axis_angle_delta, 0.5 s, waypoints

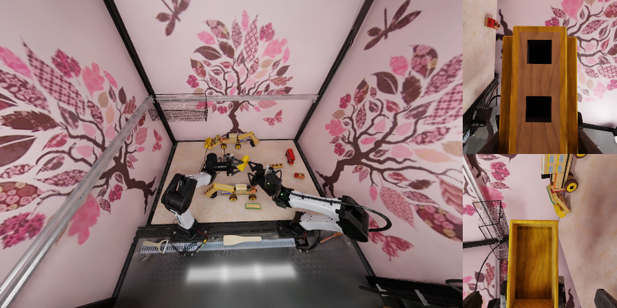R 284 -50 221, 86 49 -16, -17 -1 -98, 91. L 305 0 222, 1 -100 -1, 20 -1 98, 52. Camera -140 80 871, 64 -3 -77, -4 -100 0

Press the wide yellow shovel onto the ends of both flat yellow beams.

right position: 0.1 0.1 0.6; rotation: 0.38 -0.92 0.04 0.6; gripper: 9.2
left position: -0.2 0.0 0.2; rotation: -0.21 -0.92 -0.35 0.9; gripper: 1.1
